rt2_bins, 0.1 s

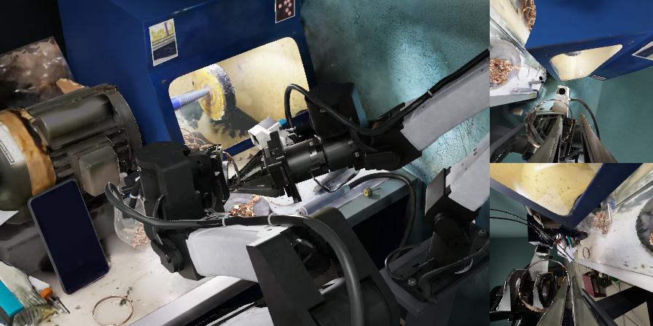R 234 39 155, 51 80 -32, -11 -31 -94, 4. L 247 58 206, 54 -83 -12, 29 5 96, 23. Camera -409 531 807, 62 -50 -60, -62 -78 0

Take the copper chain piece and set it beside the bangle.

0 128 128 128 128 128 128 255 128 127 128 128 128 128 191
